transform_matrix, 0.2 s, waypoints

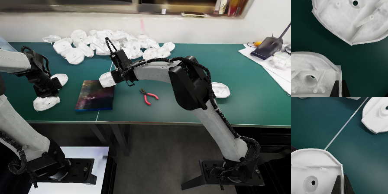R 468 161 57, 63 42 -65, 55 -83 -1, 5. L 334 465 39, 20 15 -97, 58 -81 0, 5. Camera -86 3 563, 62 1 -79, 1 -100 0
right matrix: 0.543 0.553 0.632 0.468 0.356 -0.833 0.423 0.161 0.760 -0.005 -0.650 0.057; gripper: 0.005
left matrix: 0.788 0.581 0.203 0.334 0.562 -0.814 0.146 0.465 0.250 -0.001 -0.968 0.039; gripper: 0.005

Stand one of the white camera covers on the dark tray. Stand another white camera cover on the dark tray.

right matrix: 0.539 0.561 0.628 0.464 0.361 -0.828 0.429 0.166 0.761 -0.004 -0.649 0.078; gripper: 0.000
left gripper: 0.000
